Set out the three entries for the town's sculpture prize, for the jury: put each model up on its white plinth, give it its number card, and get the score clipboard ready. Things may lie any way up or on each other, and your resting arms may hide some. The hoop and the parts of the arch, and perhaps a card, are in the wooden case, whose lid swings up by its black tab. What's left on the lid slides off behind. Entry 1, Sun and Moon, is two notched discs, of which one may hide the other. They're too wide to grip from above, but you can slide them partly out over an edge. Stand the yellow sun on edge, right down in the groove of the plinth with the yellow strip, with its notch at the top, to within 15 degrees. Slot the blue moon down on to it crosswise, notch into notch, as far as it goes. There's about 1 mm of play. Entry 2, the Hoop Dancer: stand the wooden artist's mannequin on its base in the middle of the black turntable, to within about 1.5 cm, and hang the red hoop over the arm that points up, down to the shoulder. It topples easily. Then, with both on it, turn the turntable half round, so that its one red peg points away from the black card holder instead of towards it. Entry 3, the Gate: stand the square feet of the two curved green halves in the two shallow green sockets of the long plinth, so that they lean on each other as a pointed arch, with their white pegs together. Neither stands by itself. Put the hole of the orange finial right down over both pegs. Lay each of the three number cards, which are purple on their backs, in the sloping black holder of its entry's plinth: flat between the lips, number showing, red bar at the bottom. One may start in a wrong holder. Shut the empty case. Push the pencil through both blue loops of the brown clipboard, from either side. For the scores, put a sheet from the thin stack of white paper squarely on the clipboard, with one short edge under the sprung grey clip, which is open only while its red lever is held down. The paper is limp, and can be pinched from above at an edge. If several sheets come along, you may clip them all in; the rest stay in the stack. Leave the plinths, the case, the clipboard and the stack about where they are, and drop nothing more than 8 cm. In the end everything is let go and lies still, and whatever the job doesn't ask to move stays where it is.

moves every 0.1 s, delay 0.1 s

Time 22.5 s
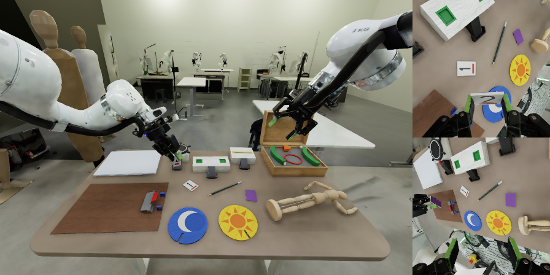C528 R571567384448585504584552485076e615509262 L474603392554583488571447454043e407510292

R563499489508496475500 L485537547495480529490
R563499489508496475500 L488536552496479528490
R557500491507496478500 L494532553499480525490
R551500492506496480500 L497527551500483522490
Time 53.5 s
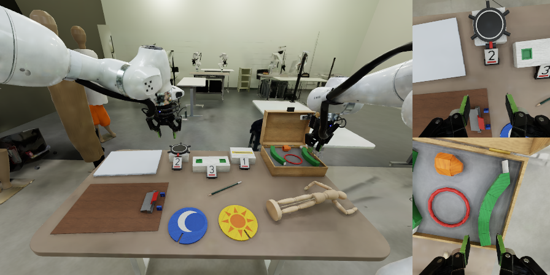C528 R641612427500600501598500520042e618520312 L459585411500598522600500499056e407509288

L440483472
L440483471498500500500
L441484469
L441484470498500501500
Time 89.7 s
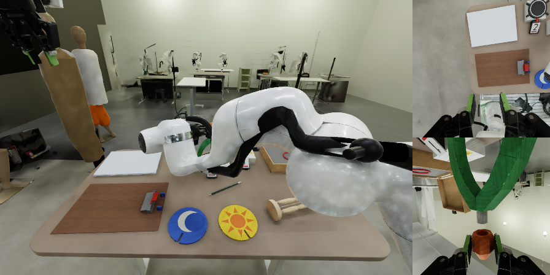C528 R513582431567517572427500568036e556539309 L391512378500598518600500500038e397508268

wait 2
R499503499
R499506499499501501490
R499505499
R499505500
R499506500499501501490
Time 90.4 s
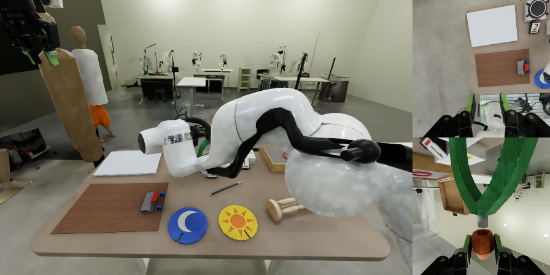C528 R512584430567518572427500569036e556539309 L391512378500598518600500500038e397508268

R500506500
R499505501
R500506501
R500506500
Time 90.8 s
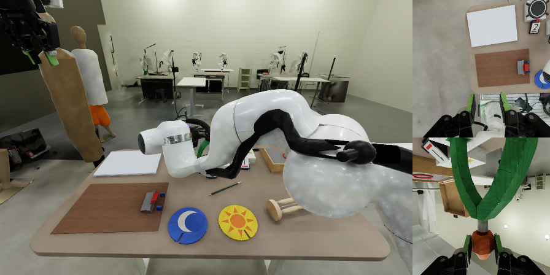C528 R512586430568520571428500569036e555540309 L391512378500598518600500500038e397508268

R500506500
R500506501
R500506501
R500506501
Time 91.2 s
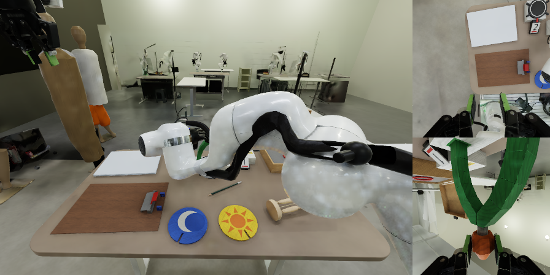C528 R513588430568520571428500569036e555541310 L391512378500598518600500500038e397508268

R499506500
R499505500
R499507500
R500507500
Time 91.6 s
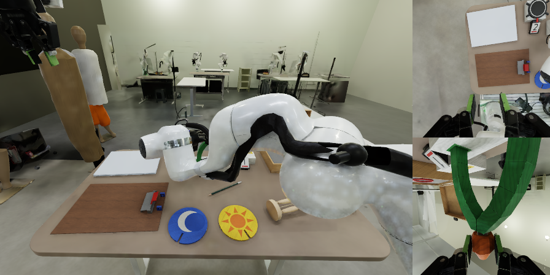C528 R512590430568520571428500569036e554541310 L391512378500598518600500500038e397508268

R500505500
R500503500
R500503500
R500503500
R500503500
R500503500
R500503500
R500502500
R499502500500500501514
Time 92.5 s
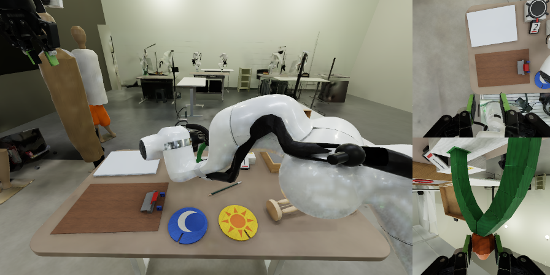C528 R512591430568519571428500569036e554542310 L391512378500598518600500500038e397508268

R499502500500500501514
R500502500500500500514
R500499501500500500510
R491490491
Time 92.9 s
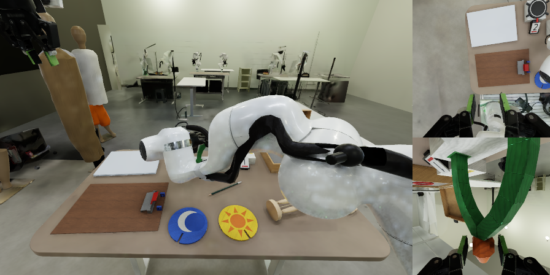C528 R512592430568520571428500569049e554542310 L391512378500598518600500500038e397508268

R481486481
R481475474499500501478
R489467477497501503477
R505450486494502507479
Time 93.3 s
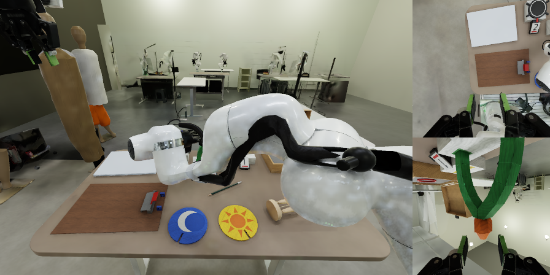C528 R506585423567521571428499569044e554540307 L391512378500598518600500500038e397508268

R513440489493502510488
R518440488491502513500
R519446486489503514500
R526475479484505520500
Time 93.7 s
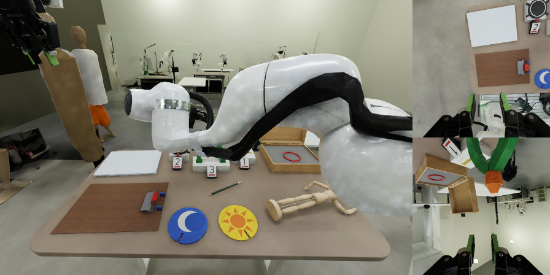C528 R512558417564542564431494572027e565528302 L391512378500598518600500500038e397508268

R533501474480506525500
R537530473479507526500
R535543475481507525500
R527559478483506521500
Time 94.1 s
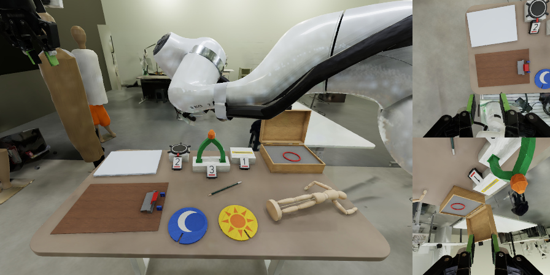C528 R525563407550575544440493580027e578519298 L391512378500598518600500500038e397508268

R524561481486505518500
R518563485490504512500
R512565489493503509500
R507567492494502507500
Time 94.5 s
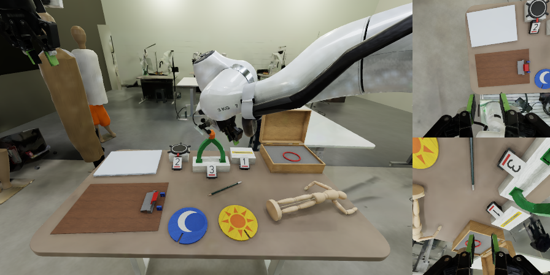C528 R534588400534591525448497585027e588514294 L391512378500598518600500500038e397508268

R508566493494502507500
R509559495495502507500
R507554494496502506500
R505539496497502505500
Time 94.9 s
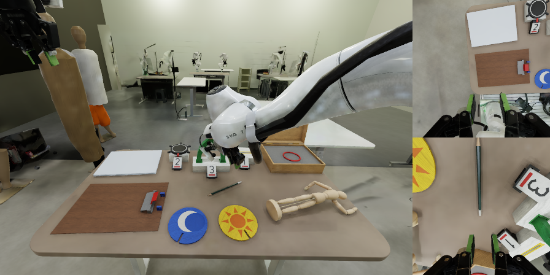C528 R537614397526595516451499587027e589514296 L391512378500598518600500500038e397508268

R503528497498501503500
R500512499
R500504499
hold
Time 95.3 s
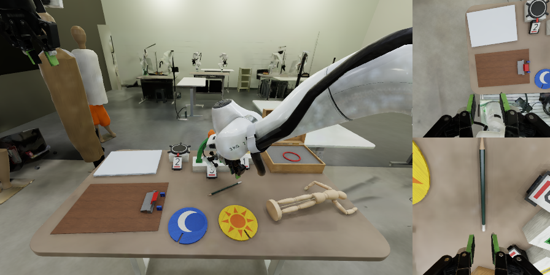C528 R539624396523596513452500588027e588515298 L391512378500598518600500500038e397508268

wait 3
R503512501
R506524503
R506531505
R505528506
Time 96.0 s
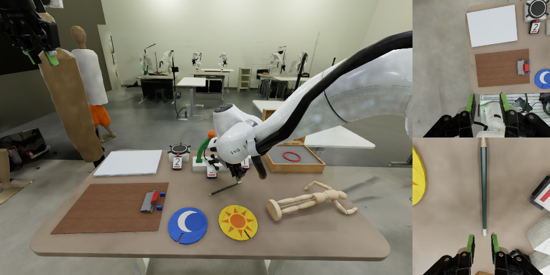C528 R540630396523597513452500588027e588516300 L391512378500598518600500500038e397508268

R503517503
R502511502
R502507502
R502507502
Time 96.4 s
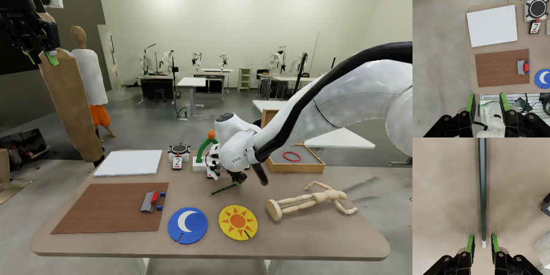C528 R541637397523597513452500588027e586518303 L391512378500598518600500500038e397508268

R501504502500501500473
R500502502500501500473
R499500501500500500475
R499500500500500500484
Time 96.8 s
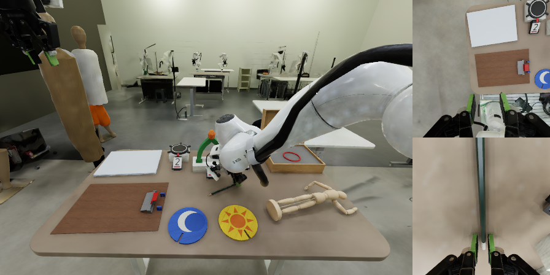C528 R542638398523597513453500588012e586518303 L391512378500598518600500500038e397508268

R499501500500500500493
R500501500500500500494
R500501500500500500494
R499487500500500500494
R499473500
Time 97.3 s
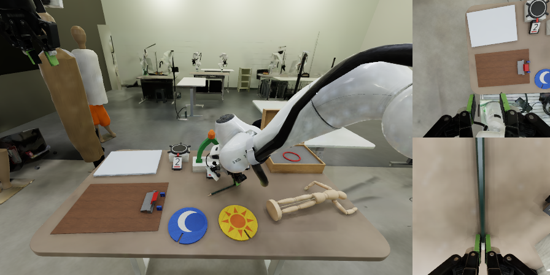C528 R542638398523597513453500588006e587517302 L391512378500598518600500500038e397508268

R496459494500503500494
R492457489501506501494
R484454482502511502494
R479449478503514502494
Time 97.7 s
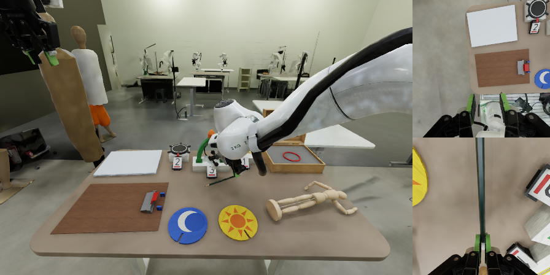C528 R539623395522597513459498591006e589515297 L391512378500598518600500500038e397508268

R472452469503519503494
R466462463503524504494
R461477458503527505494
R459481458503528506494
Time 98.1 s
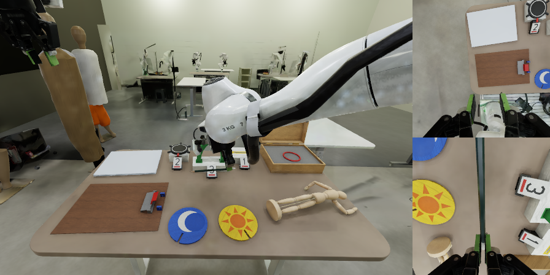C528 R524604380520597510494491599006e591512289 L391512378500598518600500500038e397508268

R458487455502529507494
R458490455500530508494
R457497456498530509494
R457499456498531509494
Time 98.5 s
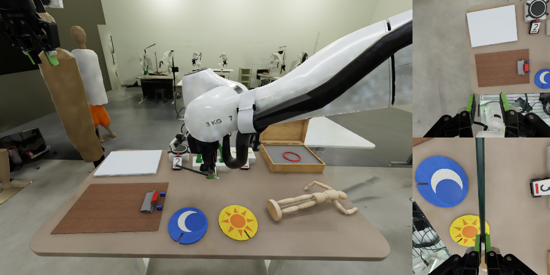C528 R506600361512599503539492592006e590511285 L391512378500598518600500500038e397508268

R457504455496531509494
R456508455495530510494
R457513456492530510494
R458516458491530510494
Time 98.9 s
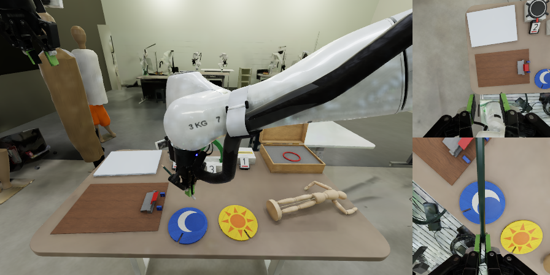C528 R490602344499600494572504569006e588511284 L391512378500598518600500500038e397508268

R458522458489529509494
R459527460488528509494
R464538464488524508494
R468544470489521508494
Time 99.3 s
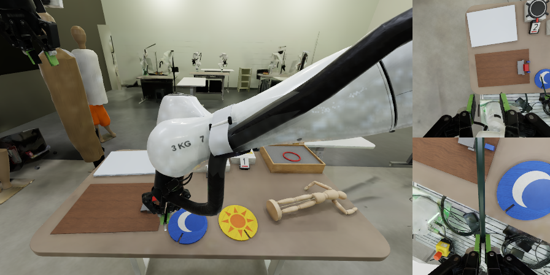C528 R473612327482597482592523531006e585512284 L391512378500598518600500500038e397508268

R477546477491515506494
R482544483493511504494
R488532490495507503494
R490524493496506503494
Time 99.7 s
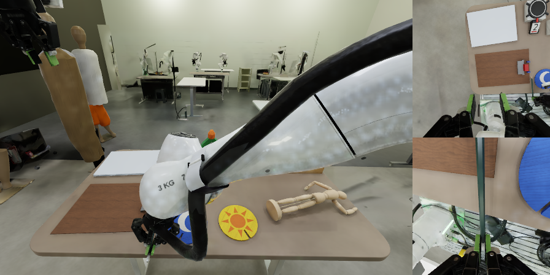C528 R464630317471592475594532508006e578515288 L391512378500598518600500500038e397508268

R495509496498503502494
R499502499
R500498501
hold
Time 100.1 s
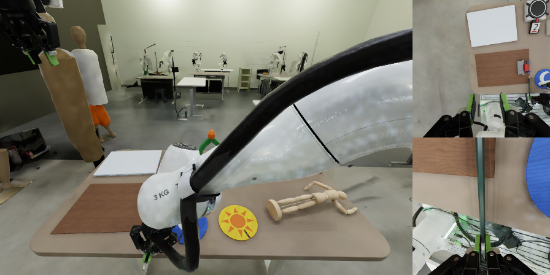C528 R462635316468591473594534503006e575517290 L391512378500598518600500500038e397508268

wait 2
R501503505
R500507509
R500507514
R498504515
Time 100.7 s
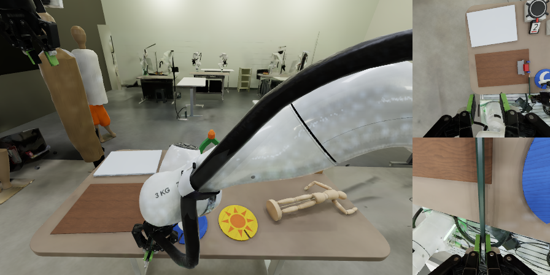C528 R462637319468591473594534503006e575518291 L391512378500598518600500500038e397508268

R498499515
R499499514
R499501513
R499501513
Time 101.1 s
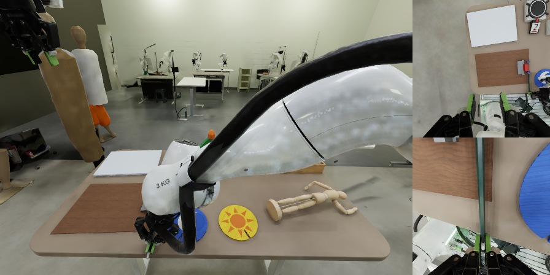C528 R462636324468591473594534503006e574519293 L391512378500598518600500500038e397508268

R499501507
R499500503
R499501499
hold
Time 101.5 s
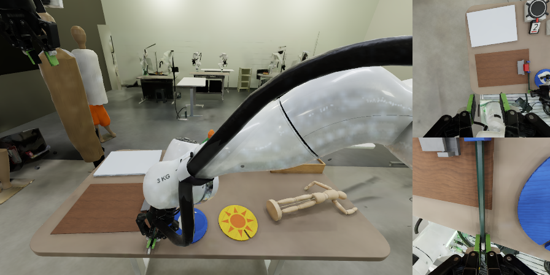C528 R461636327468591473594534503006e573519295 L391512378500598518600500500038e397508268

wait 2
R500501508501499499494
R500501516
R500500520
R500500519
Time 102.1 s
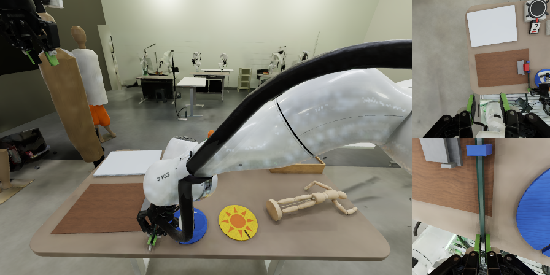C528 R461637331469591474594534504006e572520296 L391512378500598518600500500038e397508268

R500500514
R499500513
R499500512
R500500512
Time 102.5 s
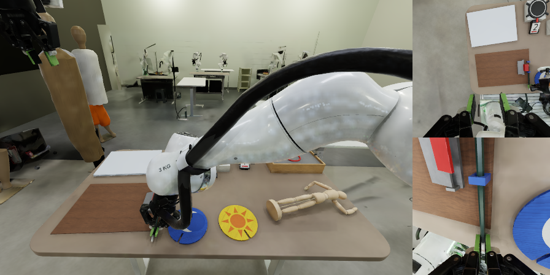C528 R461637337469591474594534504006e571522298 L391512378500598518600500500038e397508268

R500500512
R500500512
R499500515
R499500518
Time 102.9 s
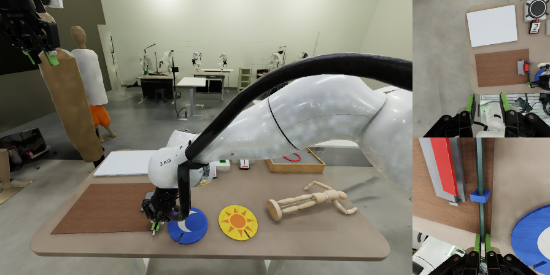C528 R461637343469591474594534504006e570524301 L391512378500598518600500500038e397508268

R500500520
R500500520
R500500515
R499500510
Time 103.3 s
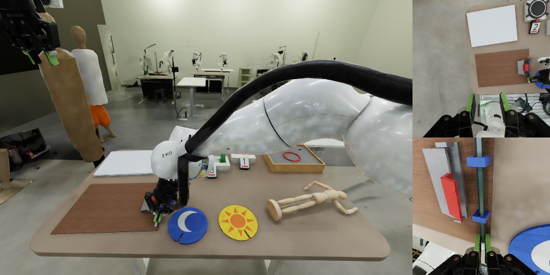C528 R461636350469591474594534504006e569526304 L391512378500598518600500500038e397508268

R500500504
hold
hold
hold
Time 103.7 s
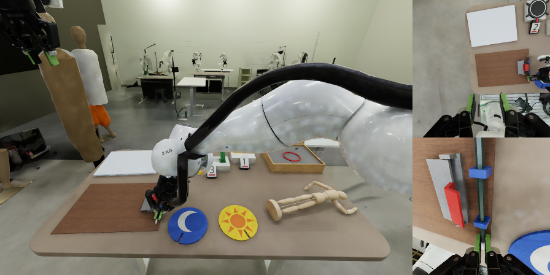C528 R461636351469591474594534504006e569526305 L391512378500598518600500500038e397508268

R500500500500500500518 L502517505498493499483
R500500500500500500518 L504535510496485497483
R500500500500500500517 L507556517495480497486
R500500500500500500509 L508562519495477497495
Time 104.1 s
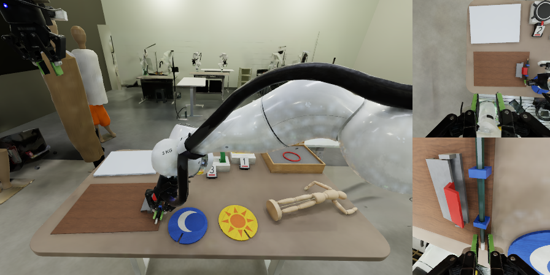C528 R461636351469591474594534504018e569526305 L392522381500599513599498515024e397508268

R501486501 L509564518495475497500
R502472502 L508563518495475497500
R502465506504496502476 L508563519494476498500
R501470508508492503476 L508563519494476499500
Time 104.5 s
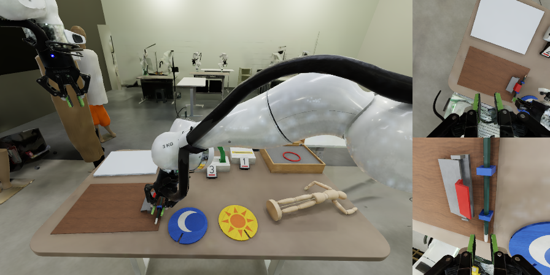C528 R461629352468591474594534506023e570525304 L395548388501600505587496550022e399508270

R497487513516485506478 L509562519494475500500
R493496517522479508487 L508562518495475500500
R492499517524478507500 L508562518494476501500
R492499517524478506500 L508562520494476501500
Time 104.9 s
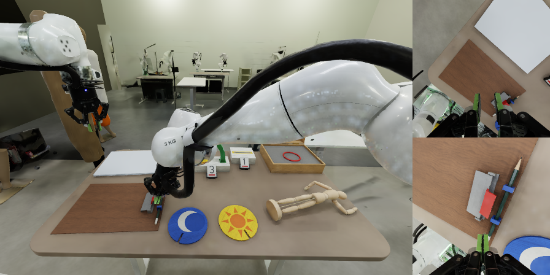C528 R459623358465593489585537538000e573522301 L398574396501600496563502578022e400508279

R492496518525478504500 L508562520494475502500
R493497517525478503500 L508561520495475502500
R493497516525479501500 L508562518494476503500
R494497517524480500500 L508562519494476503500
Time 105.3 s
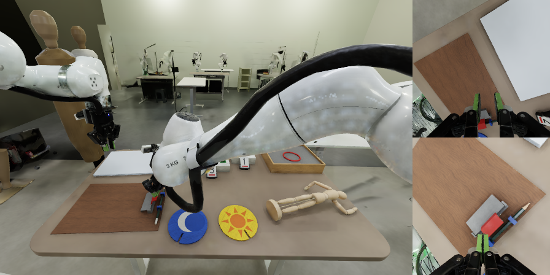C528 R455622367459590512561517578000e573522300 L402604404501599487526512596022e402511296

R496498514519485500500 L507557518494478503500
R496499510514489500500 L507550518495480503500
R498500505507494500500 L505535513496485503500
L504526510498490502500
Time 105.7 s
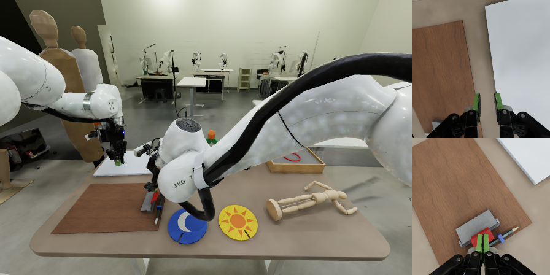C528 R454622371456587523547500589000e572522299 L404624410502598480499520598022e402516310

L502511504499495501500
L500502501
hold
hold
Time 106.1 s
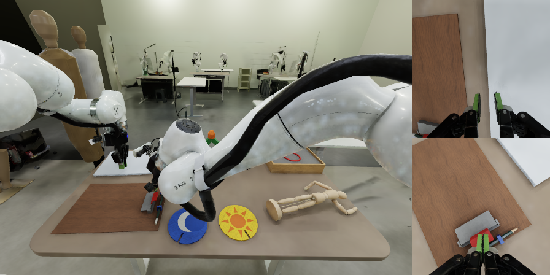C528 R454622371456587524546499589000e572522299 L405628412502598479492521597022e403518314

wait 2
L500503500
L500506500
L500508500
L500508501
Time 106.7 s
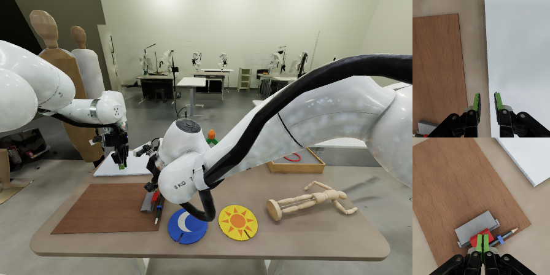C528 R454621371456587524546499589000e572522299 L405629411502598478492522597022e403518315

L501507500
L501507500
L501508501
L500508501
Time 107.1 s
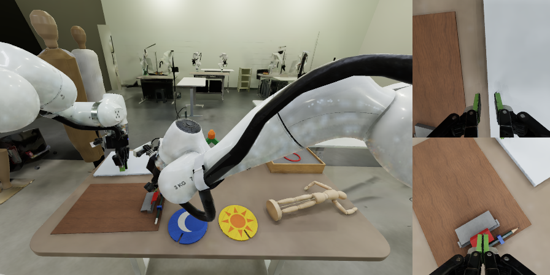C528 R454621371456587524546499589000e572522299 L405632411502598478492522597022e403519316

L500507501
L500506500
L500505501
L500506501
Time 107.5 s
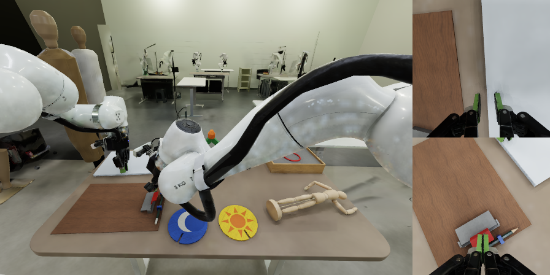C528 R454621371456587524546499589000e572522299 L405634411502598478492522597022e403519316

L500507501
L501507501
L501507500
L501506500
